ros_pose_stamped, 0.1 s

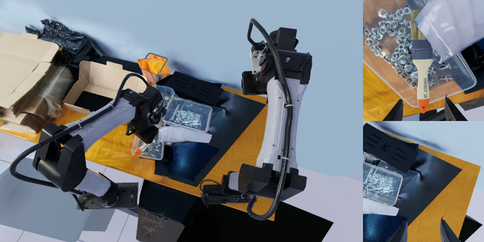R 278 -278 301, 48 -2 -88, 1 -100 3, 36. L 208 89 87, -1 0 -100, -65 -76 1, 46. Camera -132 -41 827, 49 -2 -87, -3 -100 0
right_pose: {position: {x: 0.2785, y: -0.2778, z: 0.3014}, orientation: {x: 0.969, y: 0.009, z: 0.247, w: 0.011}}
right_gripper: {position: 0.0358}
left_pose: {position: {x: 0.2079, y: 0.0891, z: 0.0874}, orientation: {x: 0.937, y: -0.349, z: -0.006, w: 0.005}}
left_gripper: {position: 0.0462}

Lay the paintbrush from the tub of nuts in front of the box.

right_pose: {position: {x: 0.2785, y: -0.2778, z: 0.3016}, orientation: {x: 0.969, y: 0.010, z: 0.247, w: 0.011}}
right_gripper: {position: 0.0356}
left_pose: {position: {x: 0.2086, y: 0.0892, z: 0.0654}, orientation: {x: 0.943, y: -0.332, z: -0.013, w: -0.002}}
left_gripper: {position: 0.0456}
